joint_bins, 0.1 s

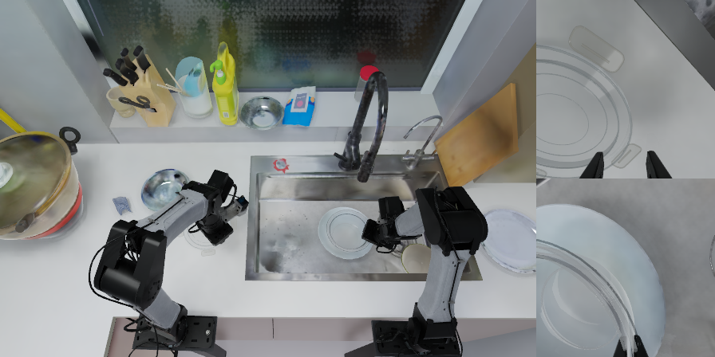R joints 4 123 41 9 -6 27, 329 -268 97, 29 12 -95, -34 -91 -22, 6. L joints -19 94 57 -53 1 27, 253 221 260, 0 -1 -100, -73 -69 1, 34. Camera -104 49 1167, 52 3 -85, 3 -100 -2

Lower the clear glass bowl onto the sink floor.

128 128 129 127 128 128 0 128 128 128 128 128 128 92
